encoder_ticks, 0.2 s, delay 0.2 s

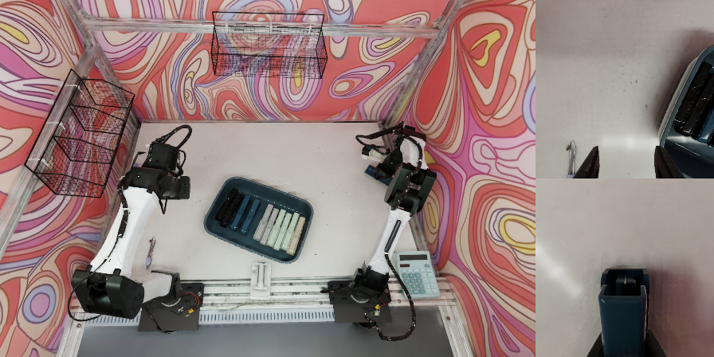R joints -23 142 123 -71 -9 -72, 448 -470 16, 5 13 -99, 75 -65 -5, 25. L joints -9 72 72 -66 -5 -8, 277 274 203, 40 1 -91, 0 -100 0, 44. Camera -156 26 980, 52 -3 -85, -2 -100 3
1787,3663,3450,1236,1951,1228,25,1942,2867,2863,1300,1996,1957,44

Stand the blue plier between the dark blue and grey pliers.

1788,3640,3508,1212,1907,1265,9,1942,2867,2863,1300,1996,1957,45
